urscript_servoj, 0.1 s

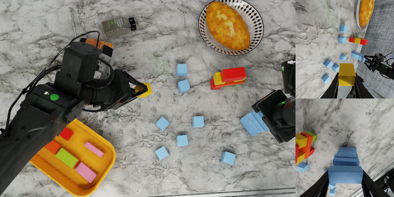R joints -1 79 62 -67 2 59, 247 -312 117, 10 -5 -99, -85 -52 -7, 58. L joints -28 98 69 -23 38 -55, 328 9 151, 15 -77 -62, 15 -60 79, 28. Camera 152 -3 749, 25 -1 -97, -6 -100 0
servoj([-0.0118, 1.3728, 1.0813, -1.1693, 0.0339, 1.0227]) # right
rq_move(93) # right
servoj([-0.4932, 1.7026, 1.2111, -0.3966, 0.6584, -0.9671]) # left
rq_move(176) # left

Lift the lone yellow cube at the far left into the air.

rq_move(208) # right
servoj([-0.5174, 1.6648, 1.1854, -0.3271, 0.6864, -0.9965]) # left
rq_move(255) # left
